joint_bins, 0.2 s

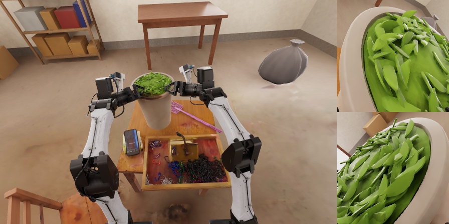R joints 14 125 133 -31 -44 19, 545 23 360, 48 83 -28, 61 -55 -57, 92. L joints 8 107 107 -27 41 -21, 533 197 349, 76 -55 -35, -28 -76 59, 95. Camera -48 47 827, 68 -1 -73, -2 -100 -1

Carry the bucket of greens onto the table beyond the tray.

123 126 108 146 131 129 245 125 141 128 138 130 130 255
